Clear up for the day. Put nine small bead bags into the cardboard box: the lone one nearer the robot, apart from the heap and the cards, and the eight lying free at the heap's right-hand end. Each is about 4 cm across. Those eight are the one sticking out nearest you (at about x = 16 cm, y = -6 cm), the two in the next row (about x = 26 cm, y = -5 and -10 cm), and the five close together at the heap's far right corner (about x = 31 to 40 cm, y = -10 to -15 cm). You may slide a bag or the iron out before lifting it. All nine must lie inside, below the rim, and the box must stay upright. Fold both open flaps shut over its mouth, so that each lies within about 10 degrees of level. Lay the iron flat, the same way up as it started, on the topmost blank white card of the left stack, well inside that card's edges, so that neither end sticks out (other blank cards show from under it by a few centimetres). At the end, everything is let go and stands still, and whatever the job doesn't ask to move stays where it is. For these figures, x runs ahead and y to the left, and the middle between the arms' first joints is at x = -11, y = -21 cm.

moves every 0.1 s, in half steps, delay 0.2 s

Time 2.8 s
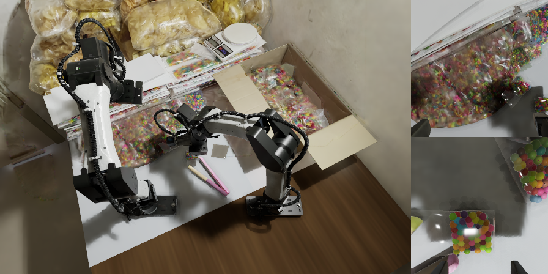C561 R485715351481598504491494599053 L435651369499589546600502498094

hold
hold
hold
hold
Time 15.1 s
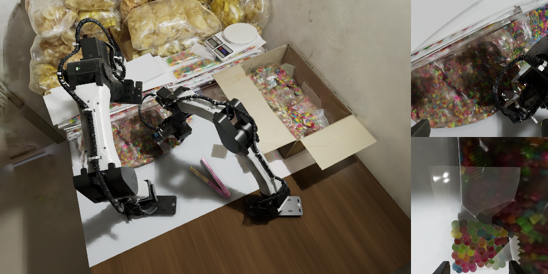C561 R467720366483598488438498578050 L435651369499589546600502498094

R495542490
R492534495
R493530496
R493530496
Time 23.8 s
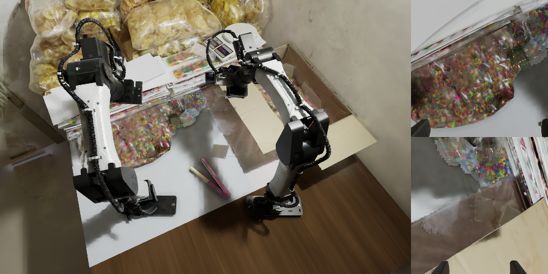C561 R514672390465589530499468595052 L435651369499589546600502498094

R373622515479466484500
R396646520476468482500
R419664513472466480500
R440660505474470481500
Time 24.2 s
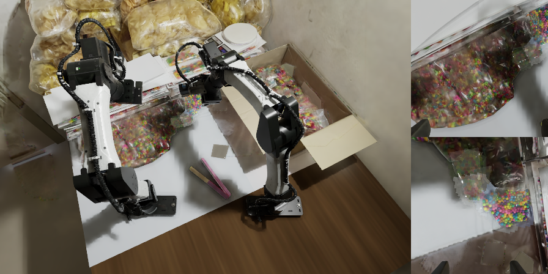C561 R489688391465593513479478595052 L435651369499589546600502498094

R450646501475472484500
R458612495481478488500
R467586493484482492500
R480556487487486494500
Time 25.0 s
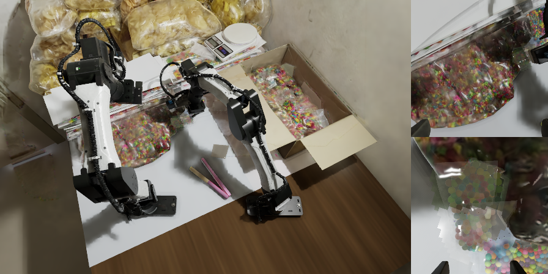C561 R480712394472596498464491593052 L435651369499589546600502498094

R497540482490492494500
R498536485492494495500
R497522489493496496500
R499506494
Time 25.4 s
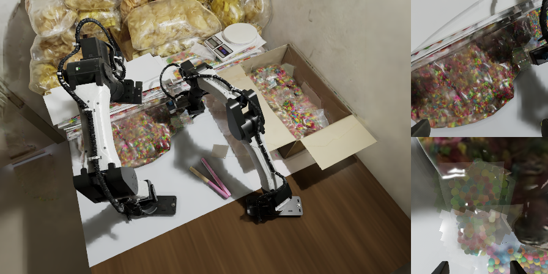C561 R479716393474596494462495592052 L435651369499589546600502498094

hold
R502496501
hold
hold
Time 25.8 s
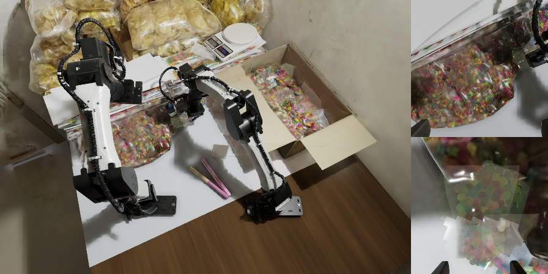C561 R479717392475596492461497592052 L435651369499589546600502498094

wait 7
R496508502498500499500
R492518502497498498500
R488536500495498497500
R488556493492498495500
R492560486490496494500
R490552486493496496500
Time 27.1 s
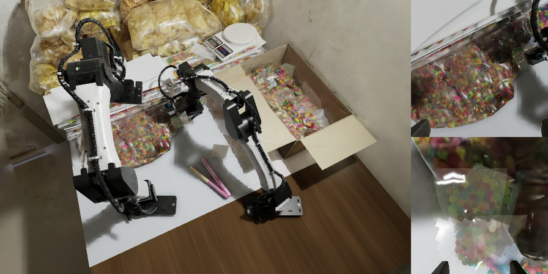C561 R478717394474596493461496592052 L435651369499589546600502498094

R489534488
R489524491
R490522494
R492524495
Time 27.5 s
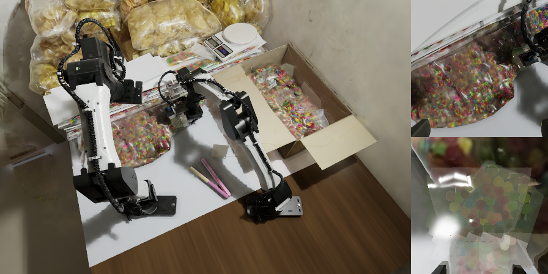C561 R478723392477597489460500592052 L435651369499589546600502498094

R493524496
R493522496
R493524496498498499495
R493522496498498499495
R493522496498498499492
R495516497498500499492
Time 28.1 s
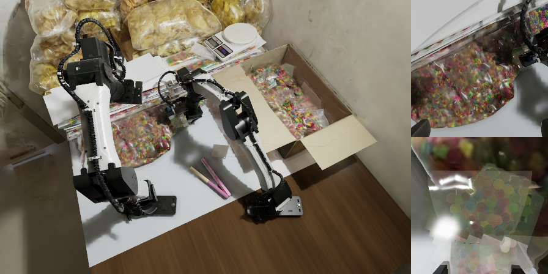C561 R477723392477597489459501591049 L435651369499589546600502498094

R497508498500500500492
R498508499500500500492
R498508499500500500492
R499508497498500499495
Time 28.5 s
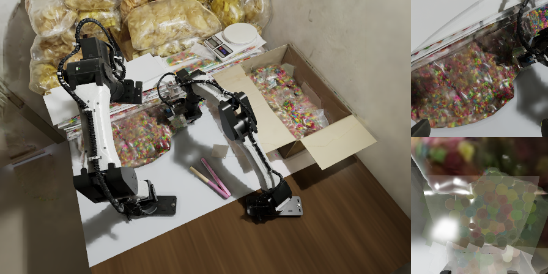C561 R477725392477597489459501591040 L435651369499589546600502498094

R500508496498500499495
R510486492495502497506
R516462489493502496500
R519416507503510502500
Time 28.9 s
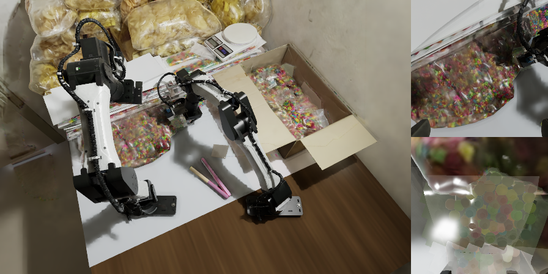C561 R477725392477597489459501591040 L435651369499589546600502498094

R520370524511518509500
R541326525520532517500
R556278523529542525500
R586254516534550528500
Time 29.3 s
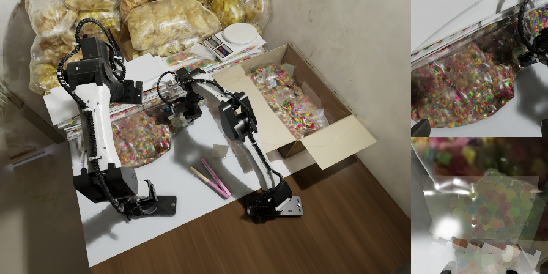C561 R477720392476597490462501592040 L435651369499589546600502498094

R597260523539554532500
R621310526533554526500
R637354529528556520500
R659402536519556512500
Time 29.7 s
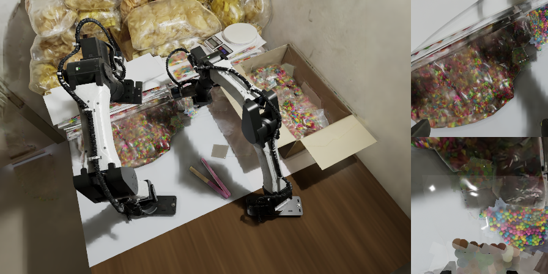C561 R491687392465593510484483597040 L435651369499589546600502498094

R673426540515554510500
R681442538513552506500
R684450535514550504500
R680452530514548504500
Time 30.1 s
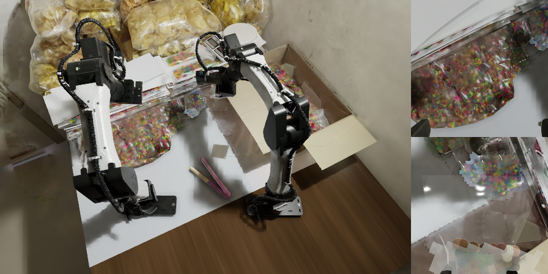C561 R517680397467592522511481598040 L435651369499589546600502498094

R677452526517546503500
R679448534521548501500
R681446543525548502500
R668464537523546500500
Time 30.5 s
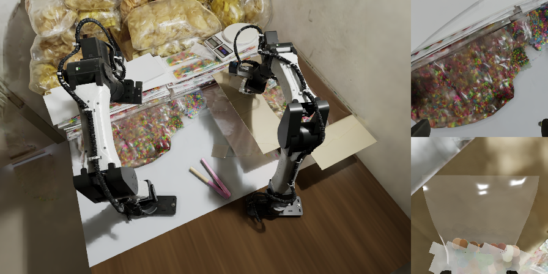C561 R542680401473592528535482592040 L435651369499589546600502498094

R652486532520544498500
R621530529510538499500
R596570527499534502500
R566600523491528504500
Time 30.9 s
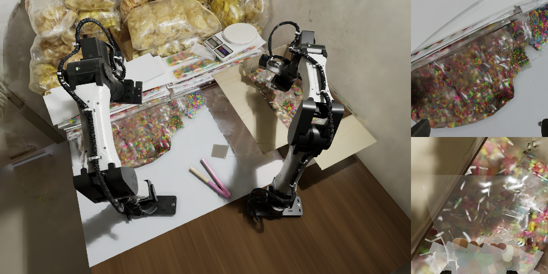C561 R570682406481590539557478579040 L435651369499589546600502498094

R545614514486524503500
R532586506490518501500
R529554506496516500500
R530514512503514495500
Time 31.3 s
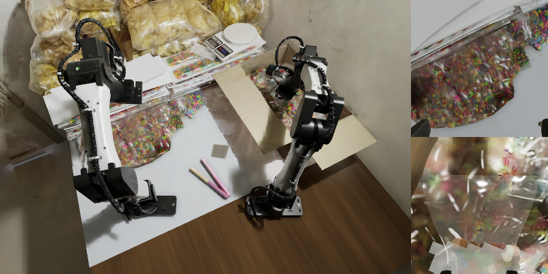C561 R575702406480594529564491576040 L435651369499589546600502498094

R530494512506512494500
R530488509506510494500
R529488506506510494500
R528488504503510495500
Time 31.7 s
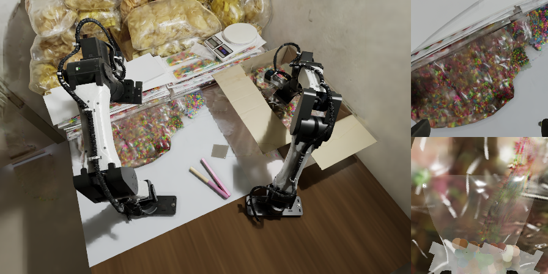C561 R575705406480594528565491575040 L435651369499589546600502498094

R528488504503510495500
R525490502503508495500
R519490503503506495500
R510490504503504495500
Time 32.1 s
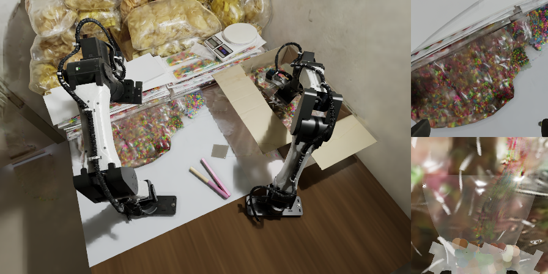C561 R577705407481594529567491573040 L435651369499589546600502498094

R503490502
R501490503
R499490502
R497490501
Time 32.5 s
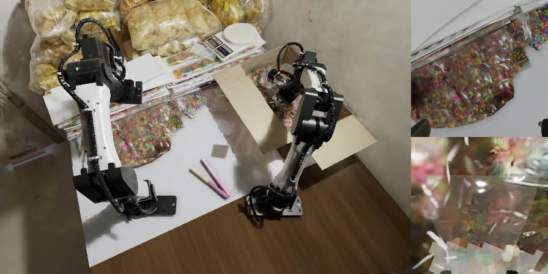C561 R579705407484594530569489572040 L435651369499589546600502498094

R497490501
R496490502
R497490501
R497490501
R499490502
R499492502
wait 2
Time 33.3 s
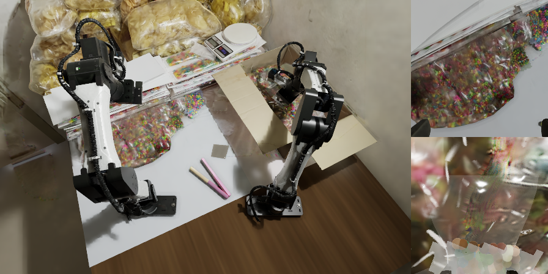C561 R579704407484594531569488571040 L435651369499589546600502498094

hold
R498500496499498502514
R495502492496498502509
R491482487498494503500
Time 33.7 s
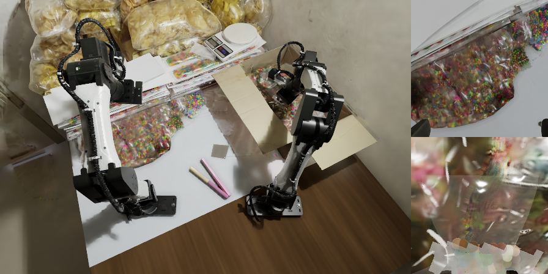C561 R579704407484594531569488571044 L435651369499589546600502498094

R486464482499490506500
R481420486506486506500
R476382492515482507500
R452362486518476509495
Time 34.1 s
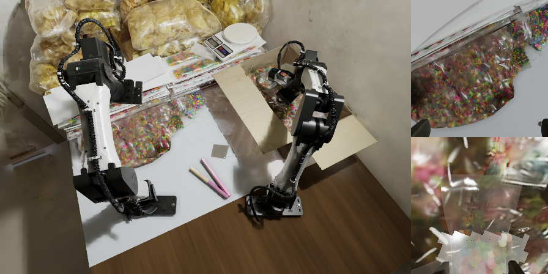C561 R579701406484594532568487572049 L435651369499589546600502498094

R427364473517472511495
R388398468509464515494
R355428471501456517500
R323468469494448520500
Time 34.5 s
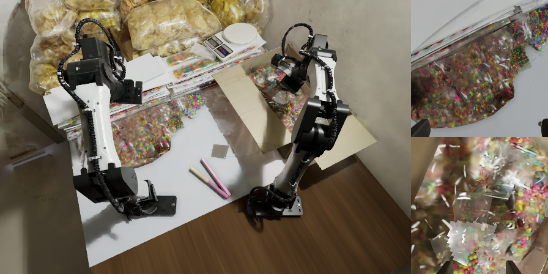C561 R574678406481588544562476575043 L435651369499589546600502498094

R312492460490448520500
R308502453487450520495
R309502447487450520495
R312504446486452519495
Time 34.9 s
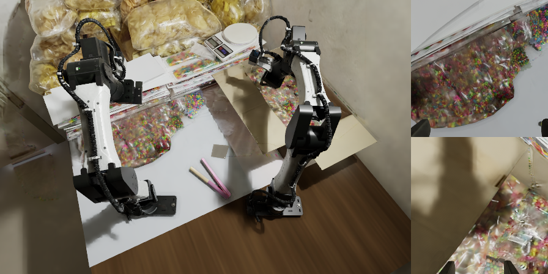C561 R550673404468587538545479587040 L435651369499589546600502498094

R314506450486454519500
R311508462492452521500
R309512477495452523500
R309540489500450523500
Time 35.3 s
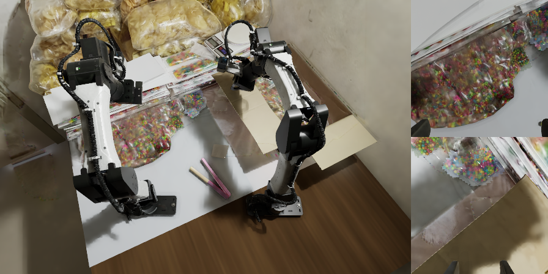C561 R516670396452584526519481596035 L435651369499589546600502498094

R309560496507448526500
R319586491512446526500
R328608484516444527500
R357650469506448520500
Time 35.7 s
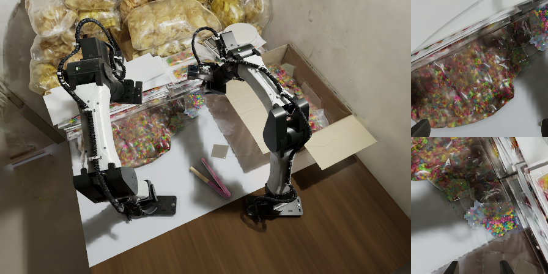C561 R488675393439578515496478597035 L435651369499589546600502498094

R377676463499452513500
R409676471490464505500
R429664481485474502500
R455628488484484499500
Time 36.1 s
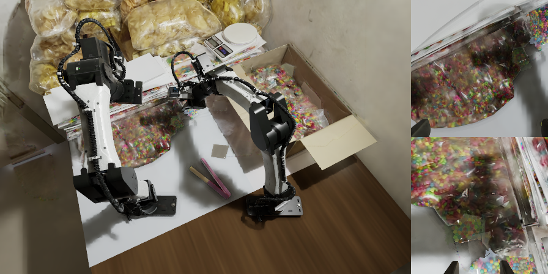C561 R472693388434575504478476595035 L435651369499589546600502498094

R471602489484488499500
R479566489489490503500
R481542488492490505500
R481532488494490506500
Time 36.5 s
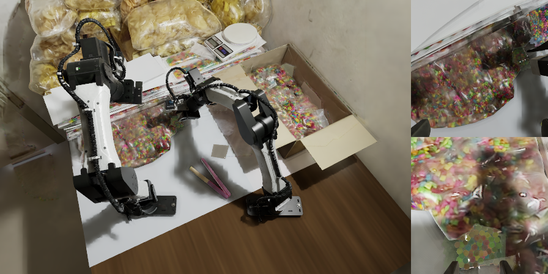C561 R468711387436577496473483595035 L435651369499589546600502498094

R482532487492490505500
R483532485492490502500
R485534486492490502500
R487530487493492503500
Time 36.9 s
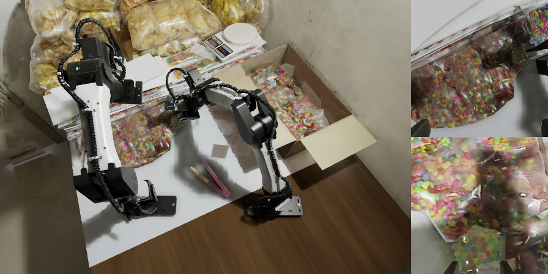C561 R467711387436576496473482595035 L435651369499589546600502498094

R490516489496494502500
R493502496
hold
hold
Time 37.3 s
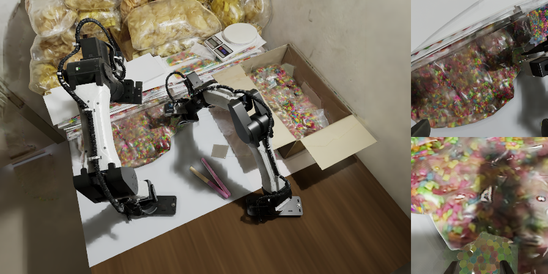C561 R465715385435576491469485594035 L435651369499589546600502498094

hold
hold
R498510503495500497500
R494518506493496493500
R499530502491496492500
